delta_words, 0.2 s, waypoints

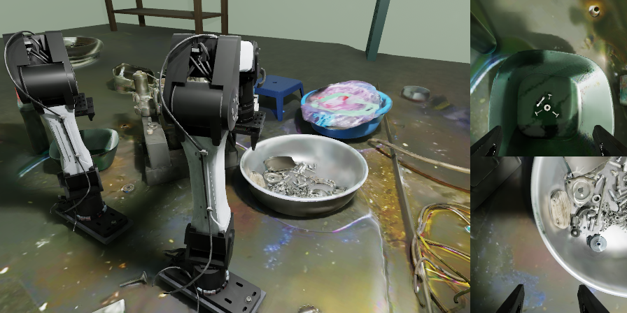R 23 375 683, 6 98 21, 95 1 -30, 52. L -512 390 873, -20 83 52, 93 -1 37, 88. Camera 565, 0 52 86, 100 0 0

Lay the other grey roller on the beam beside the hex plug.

R right 29 down 11 near 7 cw 2 tipleft 1 open 3 L right 0 tipaway 0 close 1
